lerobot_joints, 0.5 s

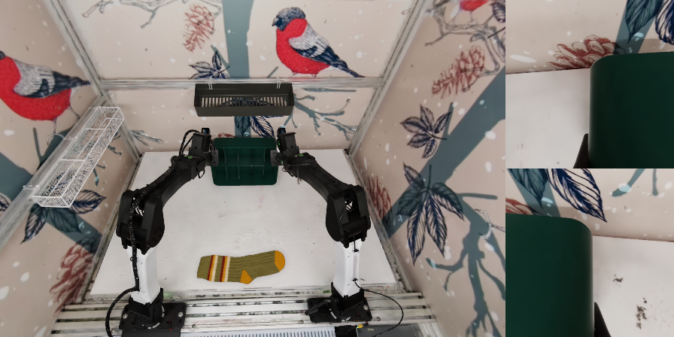R joints 19 117 99 -20 10 8, 558 -146 185, 78 8 -62, 10 -99 0, 6. L joints -18 117 98 -19 -10 -8, 559 152 191, 79 -8 -61, -9 -100 0, 7. Camera -125 0 881, 66 -3 -75, -3 -100 1
{"right_j1.pos": 18.7, "right_j2.pos": 117.5, "right_j3.pos": 98.6, "right_j4.pos": -20.1, "right_j5.pos": 10.1, "right_j6.pos": 8.1, "right_grip.pos": 6, "left_j1.pos": -17.9, "left_j2.pos": 116.5, "left_j3.pos": 97.7, "left_j4.pos": -19.2, "left_j5.pos": -9.8, "left_j6.pos": -8.2, "left_grip.pos": 7}

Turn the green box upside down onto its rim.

{"right_j1.pos": 18.8, "right_j2.pos": 119.0, "right_j3.pos": 97.7, "right_j4.pos": -20.4, "right_j5.pos": 10.1, "right_j6.pos": 8.3, "right_grip.pos": 0, "left_j1.pos": -17.9, "left_j2.pos": 117.9, "left_j3.pos": 96.5, "left_j4.pos": -19.7, "left_j5.pos": -9.8, "left_j6.pos": -8.1, "left_grip.pos": 0}
